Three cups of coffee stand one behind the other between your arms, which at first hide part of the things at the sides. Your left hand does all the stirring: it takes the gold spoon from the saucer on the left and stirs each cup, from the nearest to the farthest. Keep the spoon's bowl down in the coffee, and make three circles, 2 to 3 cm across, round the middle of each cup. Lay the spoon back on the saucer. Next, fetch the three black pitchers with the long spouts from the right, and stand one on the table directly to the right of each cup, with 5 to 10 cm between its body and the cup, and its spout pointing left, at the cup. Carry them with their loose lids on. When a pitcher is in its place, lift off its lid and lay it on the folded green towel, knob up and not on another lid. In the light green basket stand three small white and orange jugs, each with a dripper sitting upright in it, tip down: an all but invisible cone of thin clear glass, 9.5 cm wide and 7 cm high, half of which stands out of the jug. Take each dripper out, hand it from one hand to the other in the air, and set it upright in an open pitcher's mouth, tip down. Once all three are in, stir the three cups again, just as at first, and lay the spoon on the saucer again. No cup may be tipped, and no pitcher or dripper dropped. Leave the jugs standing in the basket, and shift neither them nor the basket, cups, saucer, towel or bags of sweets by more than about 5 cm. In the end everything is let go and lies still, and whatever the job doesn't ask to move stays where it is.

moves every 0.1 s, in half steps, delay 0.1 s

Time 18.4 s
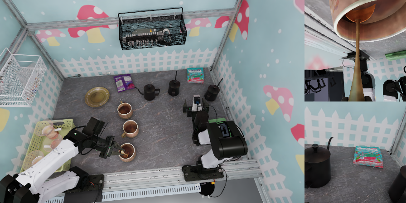C557 R557701386503508600599487498094 L460699311576564488527486595017

L499496534506506502490
L514498529508506503490
L522498526508504503490
L529498514510502503490
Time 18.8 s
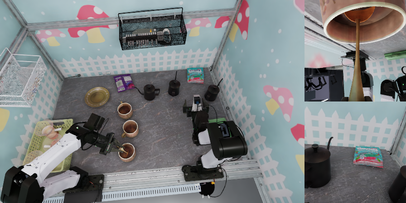C557 R557701386503508600599487498094 L461699314576563485529487595017

L532498506510500503490
L522498496508496505490
L513498487508494503490
L495498484508494503490
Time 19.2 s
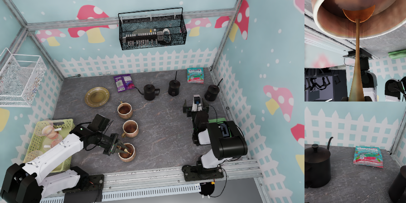C557 R557701386503508600599487498094 L466699312575564484532487594017

L483498485508494503490
L472500498506494504490
L464504503504496504490
L463506515504498504490
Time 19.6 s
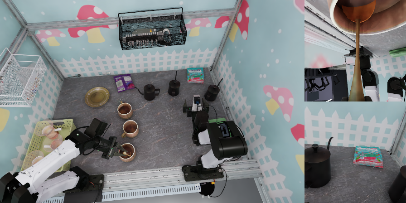C557 R557701386503508600599487498094 L464698309576563486530485594017

L468502522506502502490
L486498525506506500490
L500496532506506502490
L514498531508504503490
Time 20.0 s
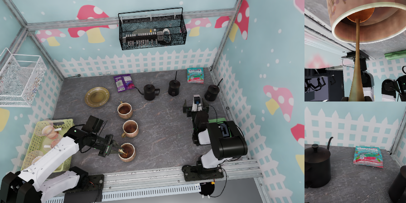C557 R557701386503508600599487498094 L460699313576564486528487595017

L522498528508502503490
L529498514510502503490
L532498506510500505490
L522498496508498505490
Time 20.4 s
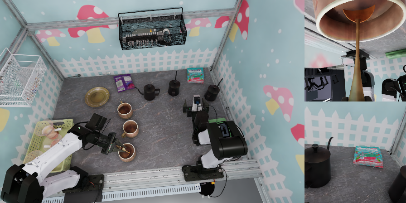C557 R557701386503508600599487498094 L464699313576563484531486594017

L513498489508494503490
L495498486508494503490
L483498485508494503490
L472500496506494504490
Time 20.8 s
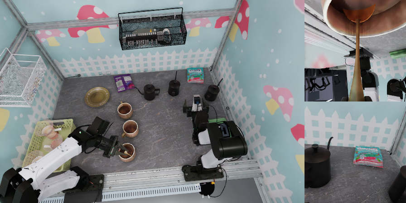C557 R557701386503508600599487498094 L465699310576563485531485594017

L464504501504496504490
L463504515504498504490
L468504522
L486498527504506500490
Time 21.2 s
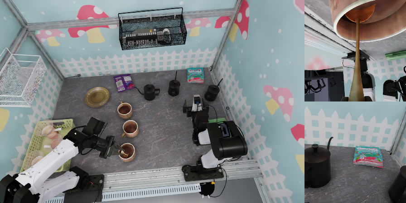C557 R557701386503508600599487498094 L460699311576564488527486595017

L500496532506506502490
L514498531508504503490
L522498526510504503490
L517464511510502503490
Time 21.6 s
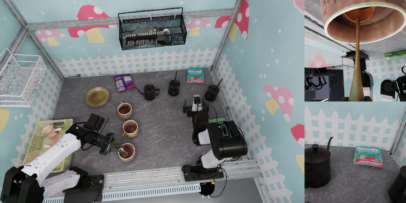C557 R557701386503508600599487498094 L461699314576563485529487595017

L508430499510500505490
L501390514510494503490
L496370524508492503490
L496402548502492504490
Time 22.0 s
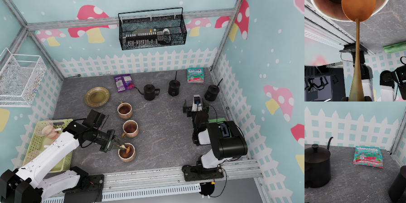C557 R557701386503508600599487498094 L464684316577562488529481594017

L495442564495492508490
L494476576493494508490
L494486552498498506490
L498488554
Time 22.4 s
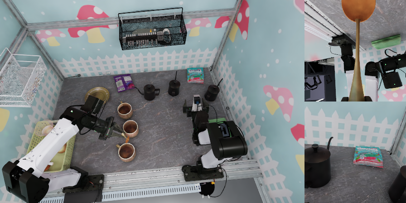C557 R557701386503508600599487498094 L464678328576564490525486596017

L499492562506502500490
L502498584508500499490
L501498566508500499490
L502514556508502497490
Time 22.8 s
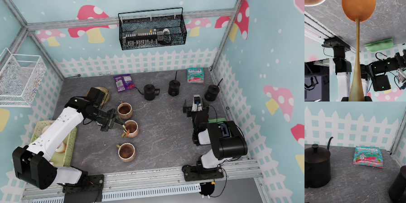C557 R557701386503508600599487498094 L464679337575565490523488597017

L506528557510502497490
L505540567510502497490
L504530554512502497490
L503528538512502497490
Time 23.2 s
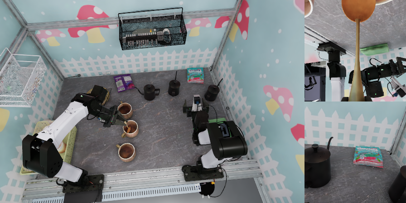C557 R557701386503508600599487498094 L464685343575565489523490597017

L502526524514502497490
L501536516510502497490
L501538514508502499490
L501530516508502499490
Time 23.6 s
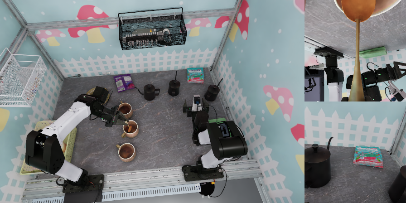C557 R557701386503508600599487498094 L465691346576565490523487596017

L501524516508502499490
L499520512508502499490
L499520510506502498490
L499520510506502498490
